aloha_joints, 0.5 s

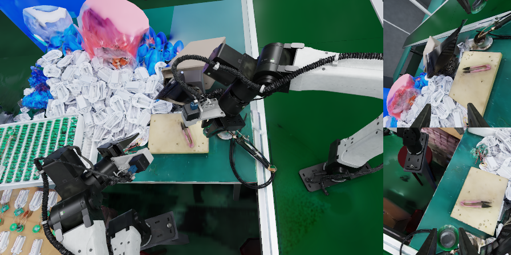R joints 53 84 79 -52 -24 -36, 165 24 218, -3 63 -78, 99 10 4, 27. L joints 10 31 37 -45 54 86, 185 203 225, 59 -72 -37, -66 -15 -74, 44. Camera -105 58 755, 48 1 -88, -27 -95 -15
[0.170, 0.537, 0.642, -0.793, 0.938, 1.501, 0.47, 0.930, 1.471, 1.374, -0.913, -0.416, -0.633, 0.29]

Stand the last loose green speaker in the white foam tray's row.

[-0.393, 0.656, 0.385, 0.105, 1.017, 1.794, 0.47, 0.918, 1.410, 1.382, -0.902, -0.470, -0.656, 0.24]
